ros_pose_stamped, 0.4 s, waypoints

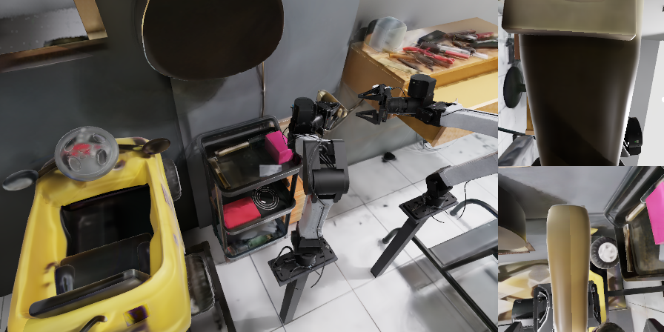R 316 -109 294, 59 79 -15, -9 -13 -99, 75. L 329 -14 294, 21 -98 -1, 3 -1 100, 39. Camera -314 601 912, 62 -28 -73, -41 -91 0
right_pose: {position: {x: 0.3163, y: -0.1095, z: 0.2942}, orientation: {x: -0.721, y: 0.237, z: -0.207, w: 0.617}}
right_gripper: {position: 0.0753}
left_pose: {position: {x: 0.3288, y: -0.0140, z: 0.2942}, orientation: {x: 0.707, y: 0.084, z: 0.063, w: 0.699}}
left_gripper: {position: 0.0389}

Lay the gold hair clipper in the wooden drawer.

right_pose: {position: {x: 0.3247, y: -0.0784, z: 0.2961}, orientation: {x: -0.680, y: 0.209, z: -0.195, w: 0.675}}
right_gripper: {position: 0.0764}
left_pose: {position: {x: 0.3288, y: -0.0140, z: 0.2944}, orientation: {x: 0.707, y: 0.080, z: 0.067, w: 0.699}}
left_gripper: {position: 0.0000}
